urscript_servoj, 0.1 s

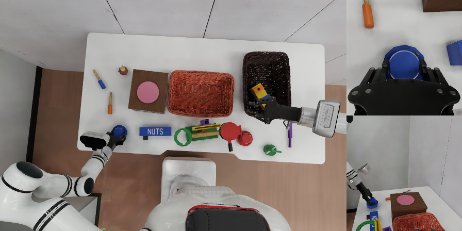R joints 68 52 -29 71 -133 -74 37, 366 -142 305, 19 90 -39, 98 -20 1, 19. L joints -43 -56 35 -107 49 45 16, 250 375 55, 49 -8 -87, -12 -99 2, 47. Camera 275 115 955, 8 1 -100, 5 -100 -1
servoj([1.1934, 0.8992, -0.5020, 1.2404, -2.3190, -1.2982, 0.6478]) # right
rq_move(172) # right
servoj([-0.7562, -0.9838, 0.6174, -1.8596, 0.8561, 0.7919, 0.2738]) # left
rq_move(50) # left

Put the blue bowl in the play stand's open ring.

servoj([1.1688, 0.9053, -0.4832, 1.2406, -2.2995, -1.3034, 0.6135]) # right
rq_move(178) # right
servoj([-0.8461, -0.8632, 0.6180, -1.9660, 0.8842, 0.7066, 0.2195]) # left
rq_move(244) # left
